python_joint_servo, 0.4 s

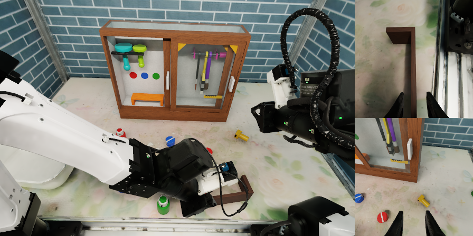R joints 18 36 33 -26 6 3, 257 -241 213, 86 16 -49, 19 -98 0, 29. L joints -77 100 47 5 2 2, 87 -109 58, 11 -67 -74, -99 -17 0, 33. Camera -118 -12 522, 74 -2 -68, 1 -100 3
right.servo_j([0.310, 0.630, 0.573, -0.457, 0.110, 0.057])
right.gripper.move(0.029)
left.servo_j([-1.346, 1.740, 0.825, 0.088, 0.042, 0.029])
left.gripper.move(0.033)

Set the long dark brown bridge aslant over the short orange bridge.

right.gripper.move(0.030)
left.servo_j([-1.344, 1.813, 0.858, 0.161, 0.047, 0.036])
left.gripper.move(0.031)
